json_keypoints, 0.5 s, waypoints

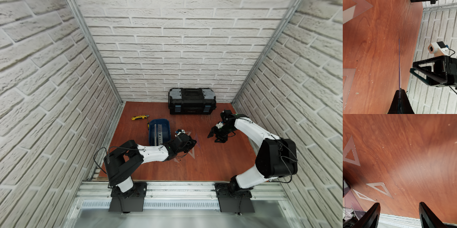R 290 -228 105, -2 36 -93, -42 -85 -32, 53. L 258 -97 120, 44 -76 -48, 21 -43 88, 2. Camera -48 65 799, 63 0 -78, 0 -100 1
{"right": {"points": [292.6, -271.1, 216.8, 305.6, -197.4, 116.2, 275.1, -259.4, 93.2]}, "left": {"points": [205.3, -6.1, 177.8, 260.5, -101.9, 129.9, 255.9, -92.6, 110.9]}}

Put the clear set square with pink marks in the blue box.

{"right": {"points": [287.0, -273.3, 221.1, 301.5, -199.6, 120.6, 272.3, -262.8, 96.9]}, "left": {"points": [225.2, 48.7, 207.5, 277.8, -36.7, 140.8, 273.2, -25.0, 125.2]}}
